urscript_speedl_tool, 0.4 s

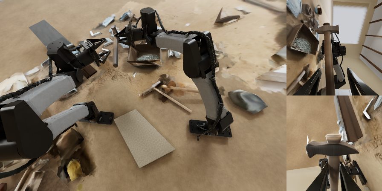R -159 353 504, -99 7 -8, 8 99 -12, 26. L -201 329 414, 72 3 69, -1 -100 6, 61. Camera 575, -5 91 41, 100 6 0

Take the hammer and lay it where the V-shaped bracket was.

speedl(in_tool([0.003, 0.001, 0.000, 0.00, 0.00, -0.01]), a=5) # right
rq_move(225) # right
speedl(in_tool([-0.001, 0.002, 0.000, 0.01, -0.01, 0.01]), a=5) # left
rq_move(85) # left
